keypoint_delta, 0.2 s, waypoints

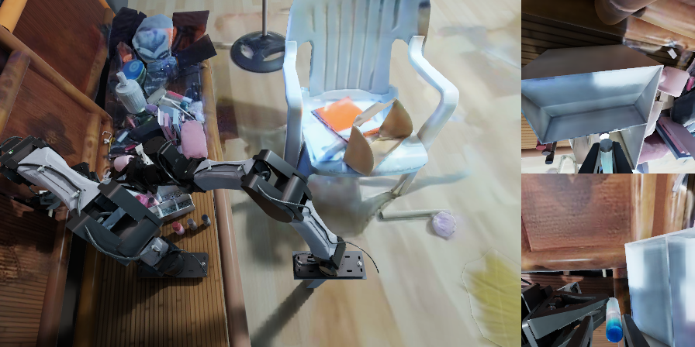R -390 667 357, -96 27 -6, 27 96 1, 27. L -439 671 329, 4 97 25, -40 -21 89, 12. Camera 856, 0 87 50, 100 0 0

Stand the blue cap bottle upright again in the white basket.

R500503500499498500503507500 L500500500501501496498499504
